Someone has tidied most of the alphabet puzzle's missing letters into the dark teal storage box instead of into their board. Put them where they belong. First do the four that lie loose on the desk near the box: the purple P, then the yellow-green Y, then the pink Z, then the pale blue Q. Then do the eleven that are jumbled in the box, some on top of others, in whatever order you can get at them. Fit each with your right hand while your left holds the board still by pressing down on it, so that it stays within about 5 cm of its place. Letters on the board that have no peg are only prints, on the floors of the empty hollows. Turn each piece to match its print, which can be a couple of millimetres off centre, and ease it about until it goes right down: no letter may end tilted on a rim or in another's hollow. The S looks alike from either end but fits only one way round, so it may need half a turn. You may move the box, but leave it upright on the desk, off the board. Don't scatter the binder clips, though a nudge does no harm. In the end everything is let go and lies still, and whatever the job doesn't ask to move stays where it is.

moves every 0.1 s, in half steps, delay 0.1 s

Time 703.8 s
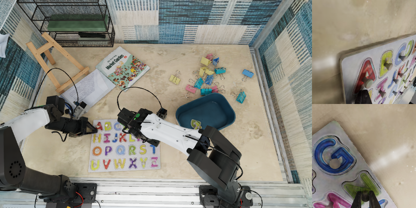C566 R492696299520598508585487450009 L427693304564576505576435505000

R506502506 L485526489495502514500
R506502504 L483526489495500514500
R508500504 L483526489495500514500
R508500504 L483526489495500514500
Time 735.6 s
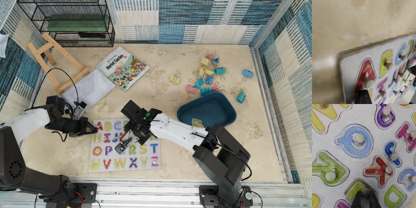C566 R464694295453588496432467565009 L427693304564576505576435505000

R500504498 L481526489495500516500
R502504498 L481526489495500516500
R502504498 L481526489495500516500
R502504498 L481526489495500516500
R502504498 L481526489495500516500
R502504498 L481526489495500516500
R502504498 L481526489495500516500
R502504498 L481526489495500516500
R502504498 L481526489495500516500
R502504498 L481526489495500516500
R502504498 L481526489495500516500
R500506492 L481526489495500516500
R497508488498500496500 L481526489495500516500
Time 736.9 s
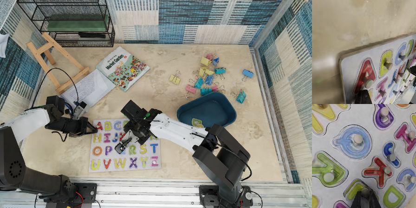C566 R463694295452588496432466565009 L427693304564576505576435505000

R495508486 L481526489495500516500
R497506488 L481526489495500516500
R498504490 L481526489495500516500
R497506488 L481526489495500516500
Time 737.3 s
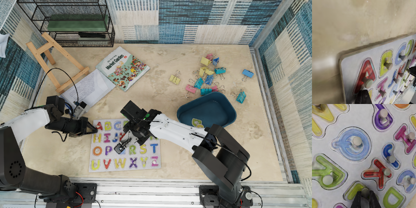C566 R463694295452587496433466566009 L427693304564576505576435505000

R497506488498498496500 L481526489495500516500
R498506490 L481526489495500516500
R497506488 L481526489495500516500
R498506490 L481526489495500516500
R498506490 L481526489495500516500
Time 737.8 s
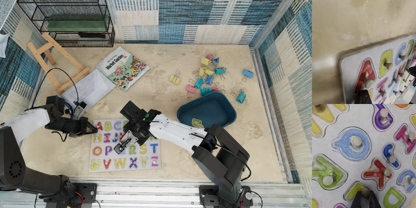C566 R463694295452588496433466566009 L427693304564576505576435505000

R498506490 L481526489495500516500
R498506490 L481526489495500516500
R498506490 L481526489495500516500
R498504490 L481526489495500516500
R498504490 L481526489495500516500
R498506490 L481526489495500516500
R498504490 L481526489495500516500
R498504490 L481526489495500516500
R498504490 L481526489495500516500
R504504494496504498500 L481526489495500516500
R508502498496508498500 L481526489495500516500
R508502498496508498500 L481526489495500516500
R508502496500498500500 L481526489495500516500
